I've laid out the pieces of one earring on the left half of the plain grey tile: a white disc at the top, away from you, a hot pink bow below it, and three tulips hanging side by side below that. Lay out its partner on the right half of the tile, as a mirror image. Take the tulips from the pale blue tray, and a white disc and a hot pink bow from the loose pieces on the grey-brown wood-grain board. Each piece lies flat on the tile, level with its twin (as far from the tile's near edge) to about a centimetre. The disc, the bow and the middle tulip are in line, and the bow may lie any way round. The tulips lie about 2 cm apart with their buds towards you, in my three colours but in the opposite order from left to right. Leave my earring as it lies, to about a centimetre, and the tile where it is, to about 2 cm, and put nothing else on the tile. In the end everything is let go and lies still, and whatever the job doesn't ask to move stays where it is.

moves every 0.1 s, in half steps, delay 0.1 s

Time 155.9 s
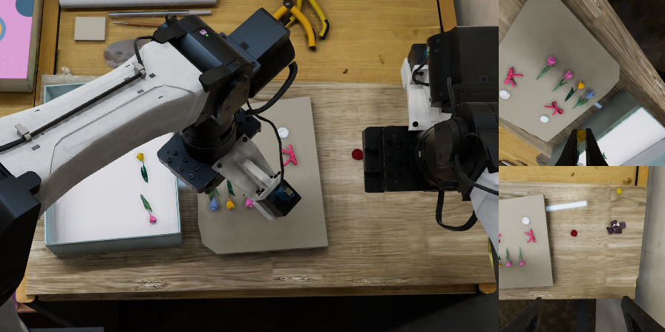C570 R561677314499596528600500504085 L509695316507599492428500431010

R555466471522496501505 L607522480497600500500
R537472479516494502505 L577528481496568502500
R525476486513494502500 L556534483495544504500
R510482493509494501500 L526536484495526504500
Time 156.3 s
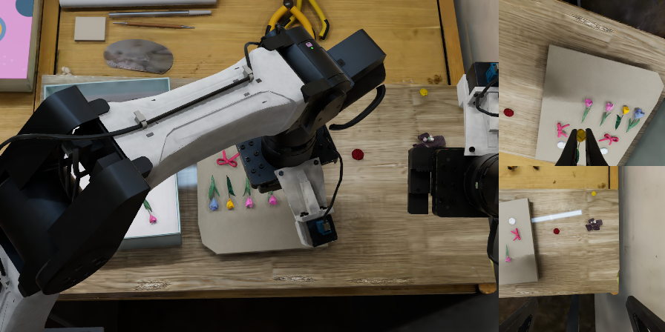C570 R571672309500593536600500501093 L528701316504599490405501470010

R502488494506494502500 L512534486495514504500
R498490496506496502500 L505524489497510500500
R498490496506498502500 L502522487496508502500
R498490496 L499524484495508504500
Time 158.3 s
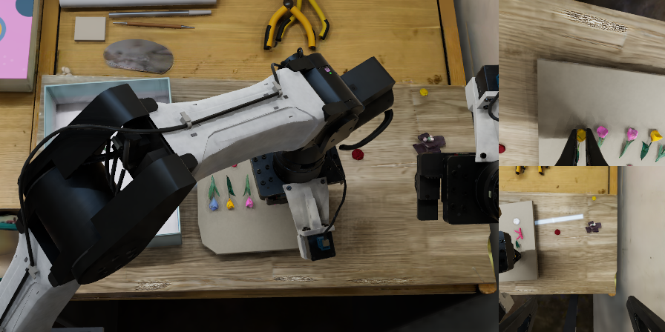C570 R572671308498592539600500505094 L530711315502599489402499479010

L501496498
L503496500
L504496501
L504498501
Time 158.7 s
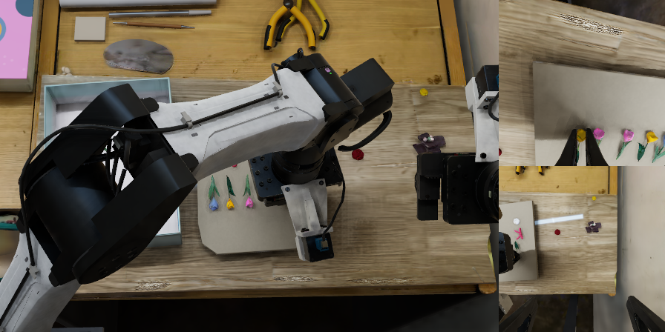C570 R572671308498592539600500505094 L529711314501599488402498479010

L503498502
L503498502
L503498502
L503498502
L503498502
L506500502
L509504501
L509504501
L507504500
L507504500503500500514
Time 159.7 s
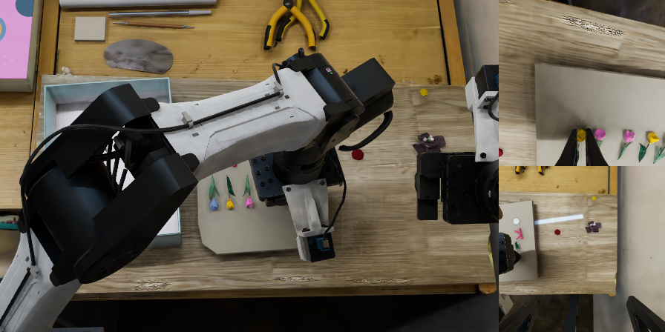C570 R572671308498592539600500505094 L530711314501599487402498479010

L507502500503500500507
L506502502
L505502503
L504502505
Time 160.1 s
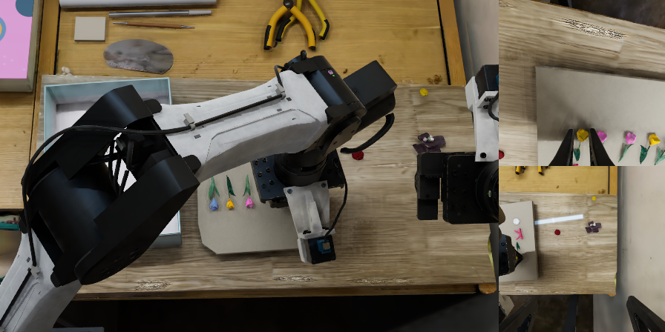C570 R572671308498592539600500505094 L530711313501599487402499479018

L502502504
hold
L500484503
L499468502
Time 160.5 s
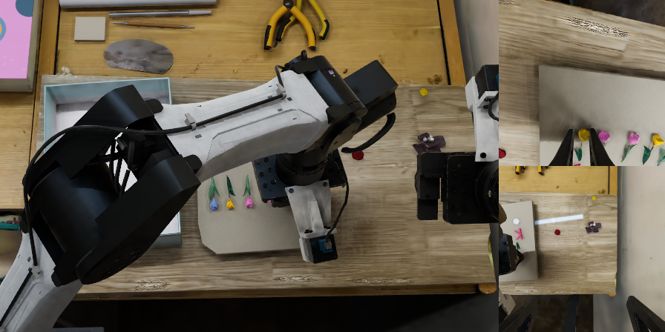C570 R572671308498592539600500505094 L531711314502599488402499479018

L494436501502496501500
L486412500500494503500
L441402510502482504500
L399396524508474503500
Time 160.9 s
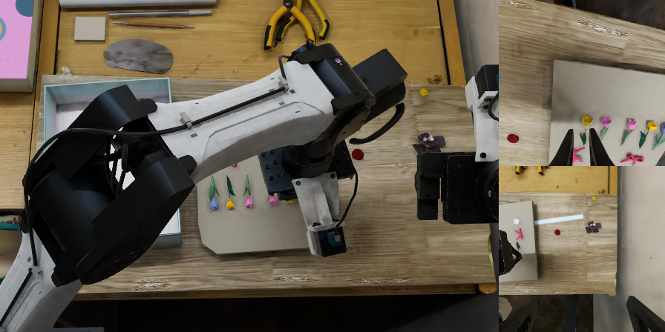C570 R572671308498592539600500505094 L532705315502599488403500477018

L353418538509462504500
L327448551510454507500
L323478553510450510500
L330492553512450511500
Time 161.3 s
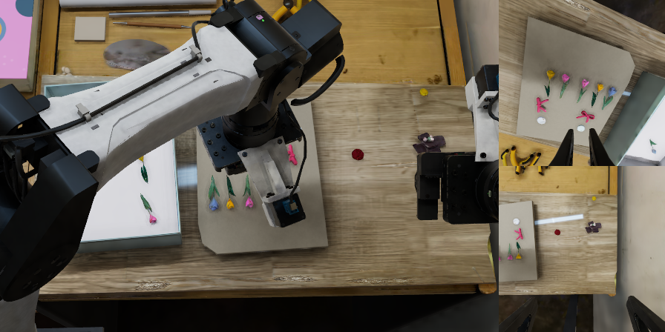C570 R572671308498592539600500505094 L512694321503600493409500459018

L339492555514450508500
L342486557517450507500
L345490557517454507500
L347496553514460508500
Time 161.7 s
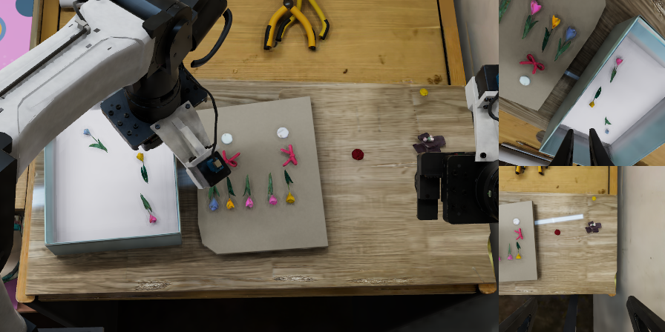C570 R572671308498592539600500505094 L486695330500600497425497434018

L375526541511470508500
L399550532510478507500
L442564516509492504500
L470570511508498503500
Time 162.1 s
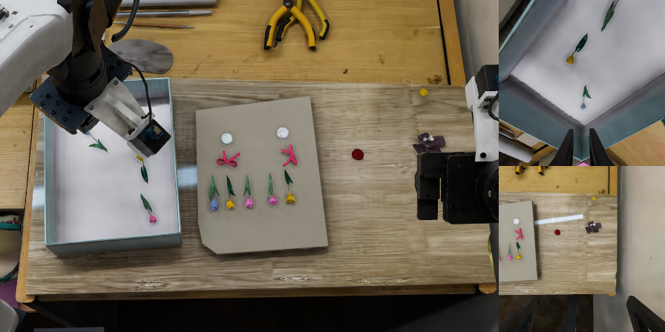C570 R572671308498592539600500505094 L467700336496600500440498420018

L485558511506502502500
L490548510
L489526509
L489512505
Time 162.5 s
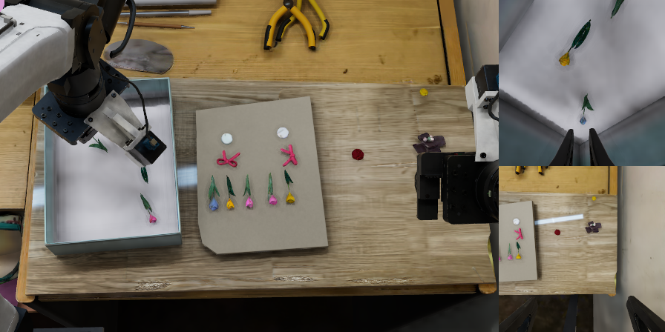C570 R572671308498592539600500505094 L465708337496600501440499420018

L488506499
L486506495
L486506492
L484506491
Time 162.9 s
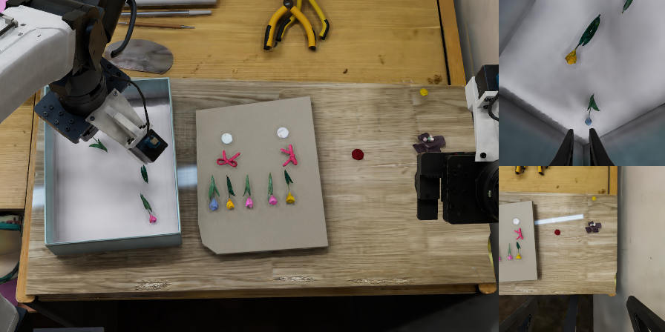C570 R572671308498592539600500505094 L466709338497600503439501420018

L486504492
L491502496
hold
hold
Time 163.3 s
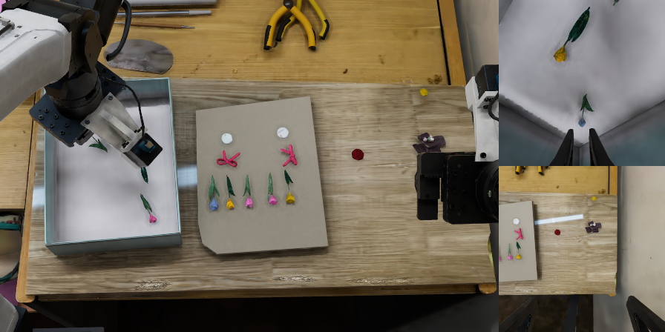C570 R572671308498592539600500505094 L464710337495600502439499421018

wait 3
L500496500
L502496501
hold
L502496501
L502496501
L495506504505500503500
L491518506509500509500
L491524506509500509500
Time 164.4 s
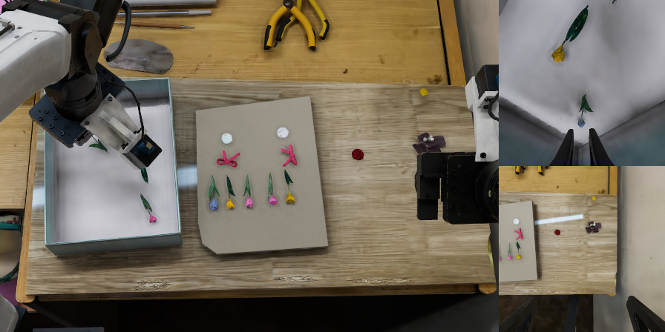C570 R572671308498592539600500505094 L463710337494600503439499421018

L497524508508500506500
L502518511506500502500
L503514510
L504512505
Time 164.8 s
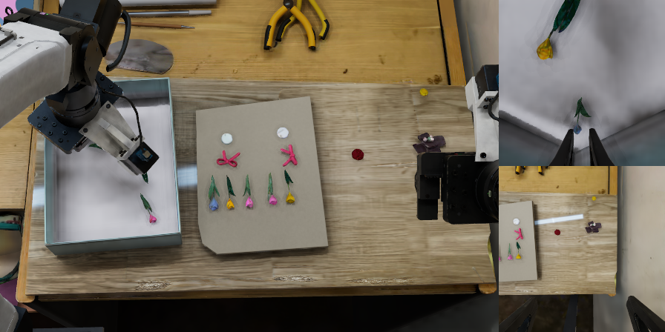C570 R572671308498592539600500505094 L462713337492599506439500421018

L503512502
L504512498
L504510498
L502512497498500503495
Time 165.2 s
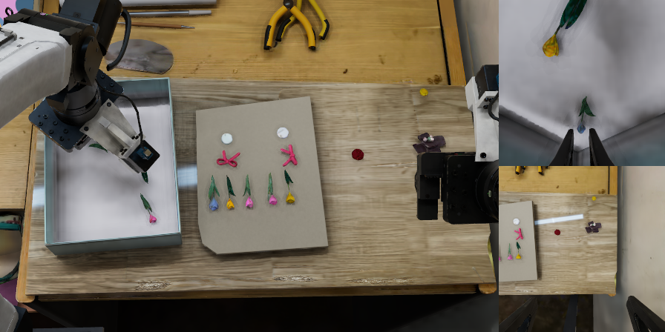C570 R572671308498592539600500505094 L462713338492599507439501421018

L501512496496500502495
L501512496496500502494
L502508497497500500495
L503502500500500500495
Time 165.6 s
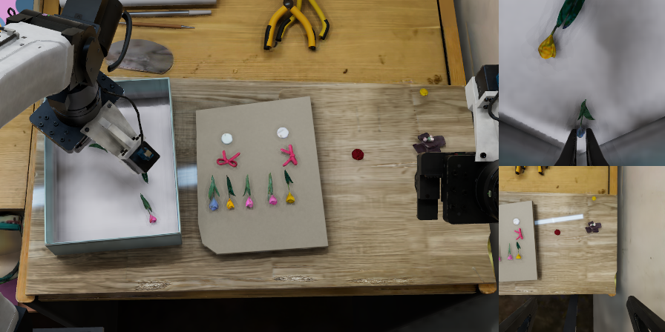C570 R572671308498592539600500505094 L462714338491599506439500420010

L503500500500500500495
L501500498500500500495
L501500498500500500495
L500500500500500500507
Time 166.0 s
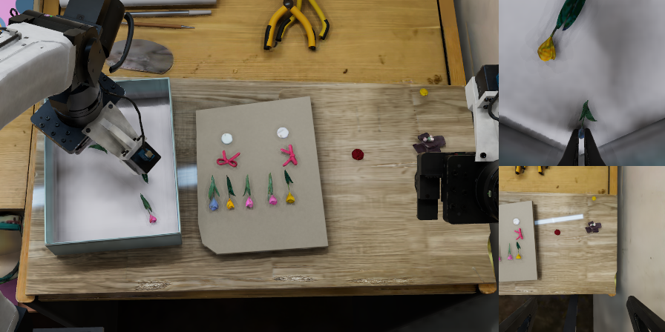C570 R572671308498592539600500505094 L462714338491599506439500420008

hold
L500488500
L500474500
L500446500500494500500
L500416500500486500500
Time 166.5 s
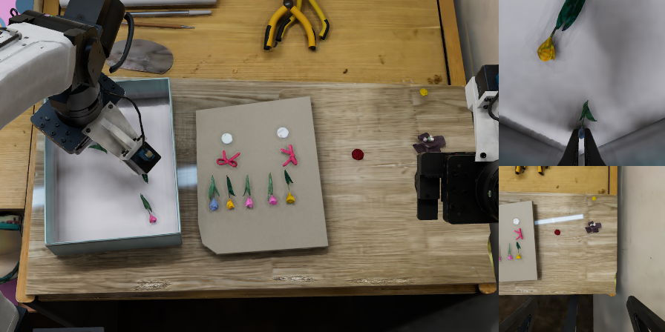C570 R572671308498592539600500505094 L462714337491599505440499420008

L502374504504462498500
L500344503504438498500
L525348486500412497500
L548368463495392497500
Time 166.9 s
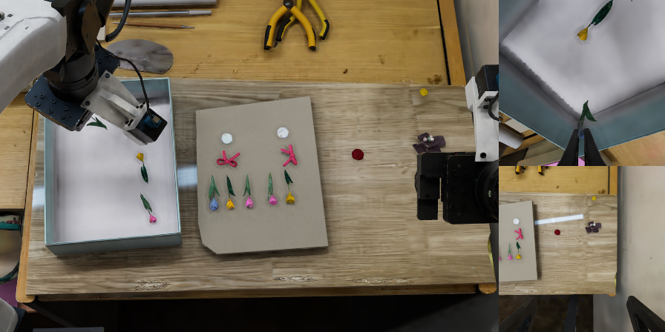C570 R572671308498592539600500505094 L463698341491599507455502410008

L584426440492376497500
L605474428491364496500
L619506430491356496500
L622518442493350495500
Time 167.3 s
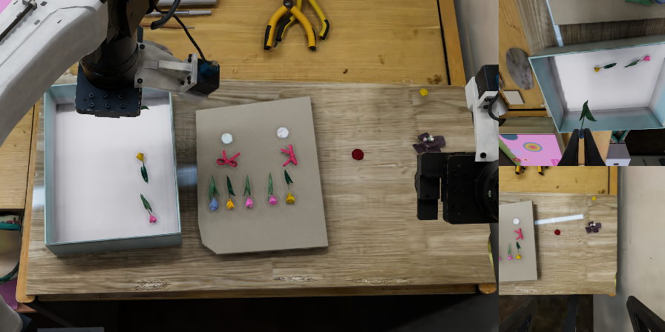C570 R572671308498592539600500505094 L478687334490599502506502400008

L624516456499346494500
L628512461505344493500
L636512464506344495500
L644514467507346493500
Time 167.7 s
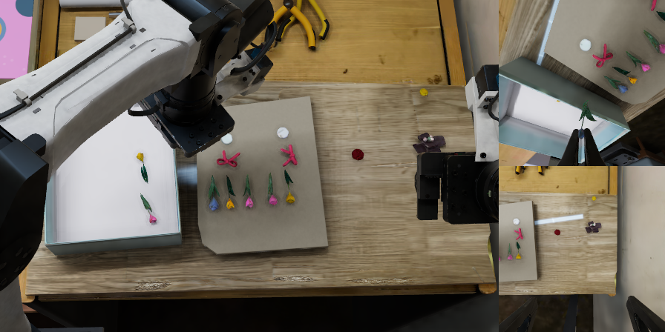C570 R572671308498592539600500505094 L498692324491599494567502426008

L647516469507356493500
L643516471506366495500
L631514478506386495500
L618516483506404495500
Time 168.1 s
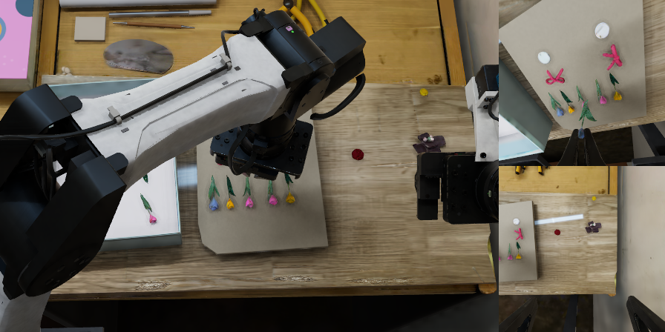C570 R572671308498592539600500505094 L521697316495600493598503480008

L587524488505432496500
L563532494502454497500
L537534504502472497500
L522530511502484497500
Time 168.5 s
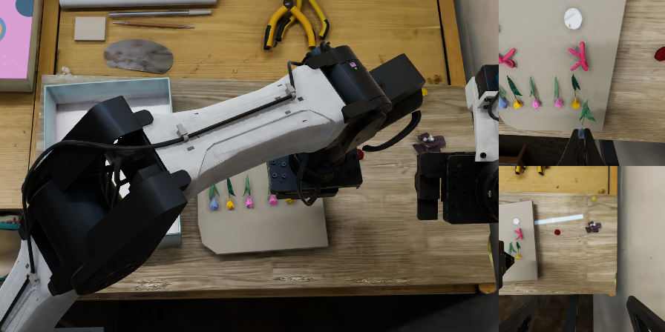C570 R572671308498592539600500505094 L534702313497600493599504510008

L515520513503490495500
L509518509502494497500
L504520505
L501520506
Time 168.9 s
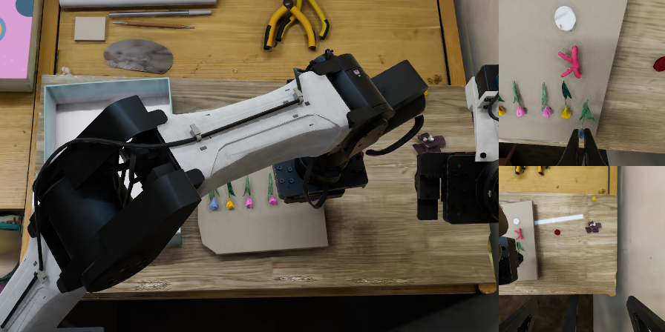C570 R572671308498592539600500505094 L536706313499600494599502516008

L501520506
L500520503
L500518503
L499518504
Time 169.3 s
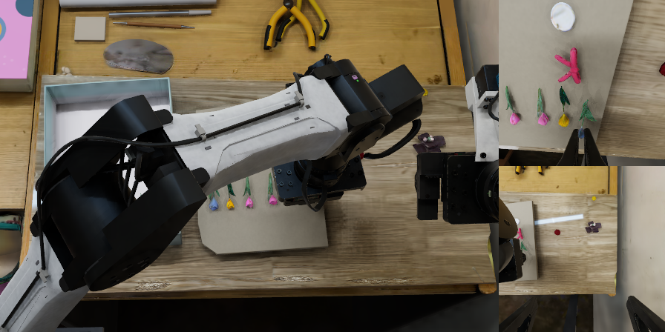C570 R572671308498592539600500505094 L536708313499600494599501516008

L501512506
L500508503
L500506503
L498504503
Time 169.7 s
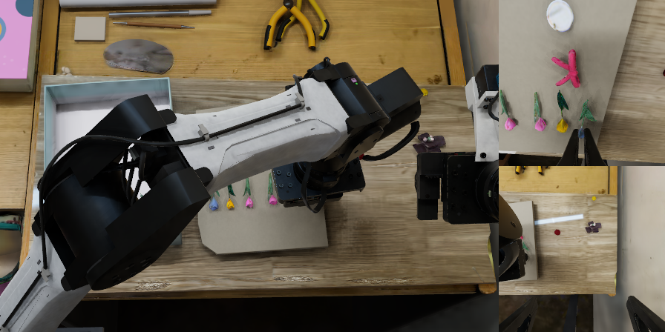C570 R572671308498592539600500505094 L536709314500600494599501516008

L498504503
L498504503
L498504503
L499504502
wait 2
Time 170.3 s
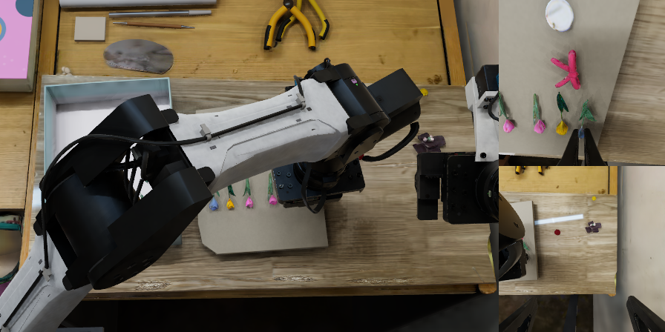C570 R572671308498592539600500505094 L536710314499600494599502516008

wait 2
L503502502
L505506503
L505504503500502500514
L505502503501502498508
L507496505
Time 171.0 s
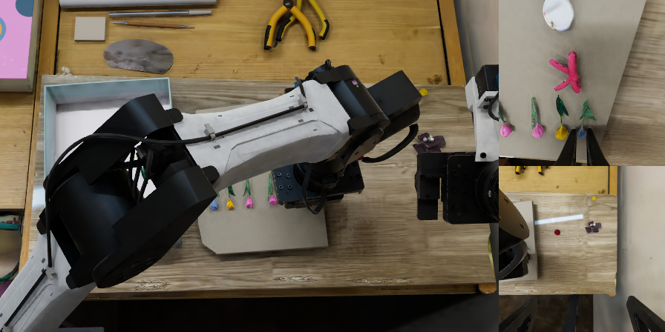C570 R572671308498592539600500505094 L536712313498600494599503516015

L507494505
L505494503
L505494503
L505494503
L503478502
L503462502
L503434502
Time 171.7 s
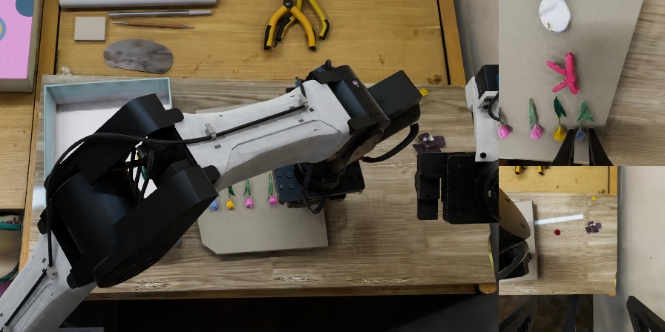C570 R572671308498592539600500505094 L537711314499600494599502516016

L500410500
L475384497508502503508
L450364494514504505508
L403368495524506505522
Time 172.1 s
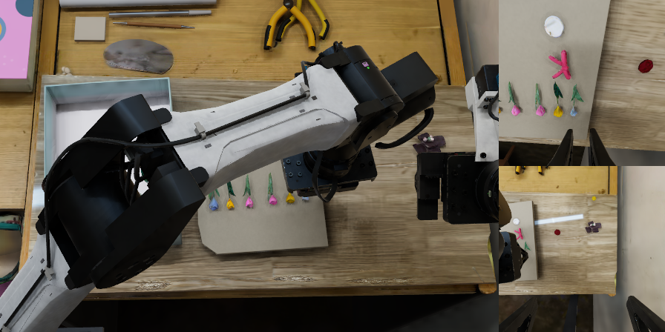C570 R572671308498592539600500505094 L538702315500600495599501516021

L374380501533508506517
L347412502539510508528
L341438513543510508519
L344452519546510508528
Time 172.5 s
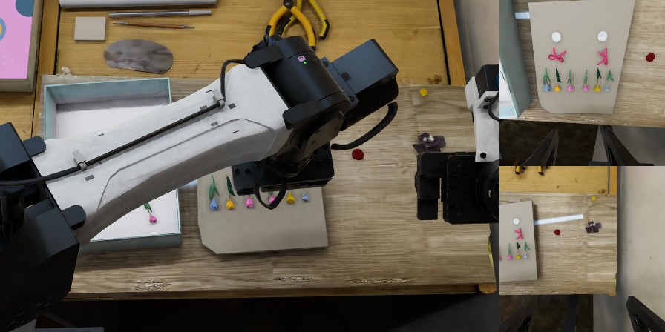C570 R572671308498592539600500505094 L520685312499600508599500512054

L354452526548512505518
L372452529545512502521
L383456527540512502512
L404464525534510504512
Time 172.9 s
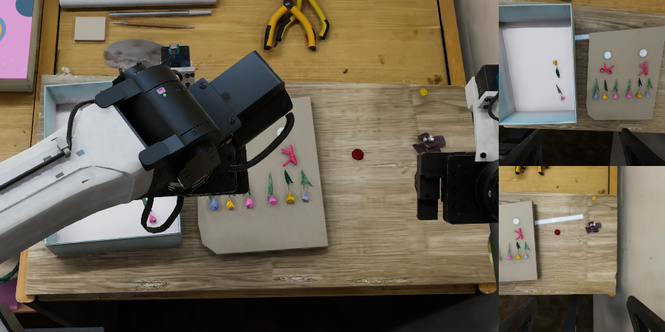C570 R572671308498592539600500505094 L496679312497597526600501507084

L417472520527508504506
L438478518519506504505
L452484515515506503500
L472488512513504502500
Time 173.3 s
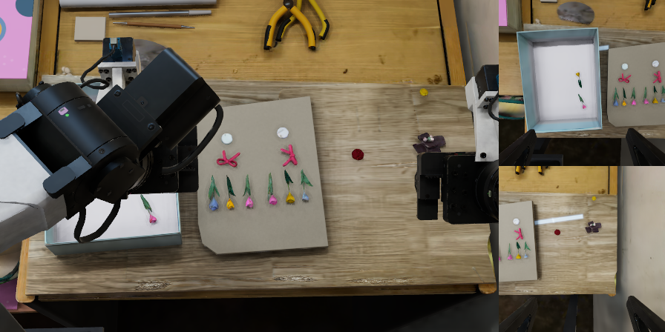C570 R572671308498592539600500505094 L484675314498594535600500505094

L484492508510504503500
L490492507509502501500
L491492509509500501500
L491492509510498500500
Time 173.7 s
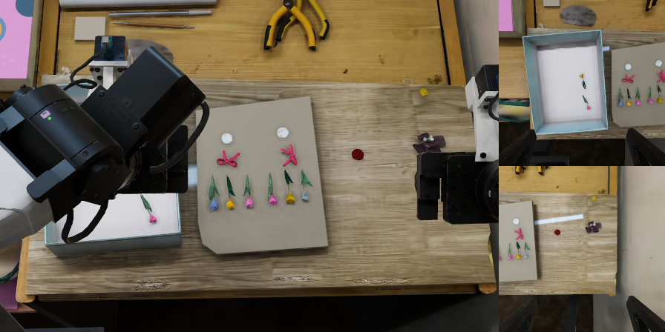C570 R572671308498592539600500505094 L482675314498593536600501502094

L491492509510498500500
L493494507507498500500
L495496507
L498498506
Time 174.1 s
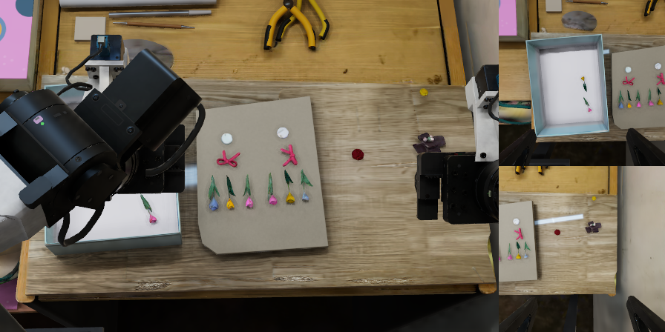C570 R572671308498592539600500505094 L481674315498592539600501502094

hold
hold
hold
hold
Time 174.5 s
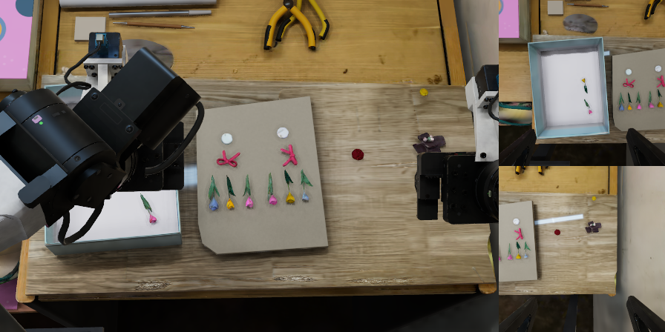C570 R572671308498592539600500505094 L481674316497592540600502503094

hold
hold
hold
hold
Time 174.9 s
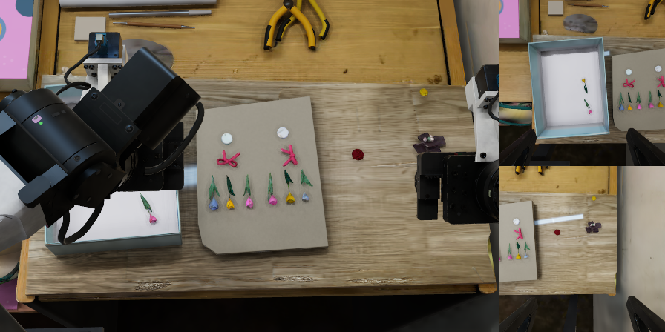C570 R572671308498592539600500505094 L481674316497592540600502503094

hold
hold
hold
hold
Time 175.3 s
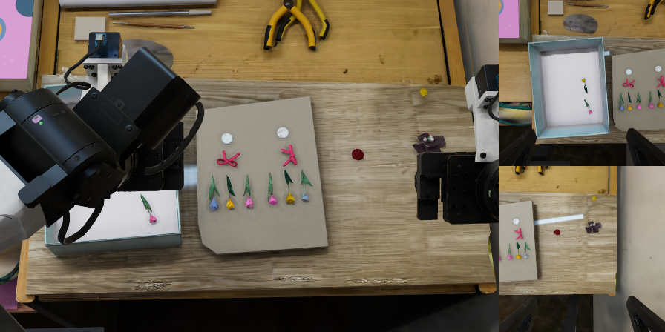C570 R572671308498592539600500505094 L481674316497592540600502503094

hold
hold
hold
hold
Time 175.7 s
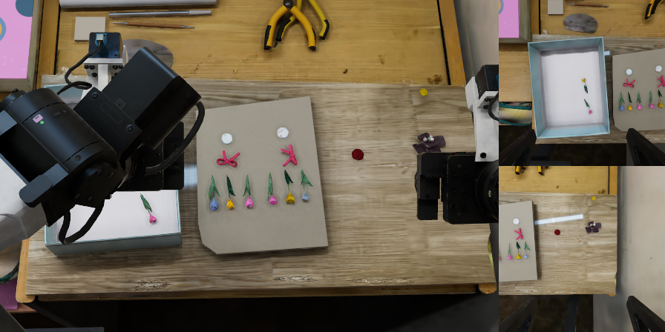C570 R572671308498592539600500505094 L481674316497592540600502503094

done
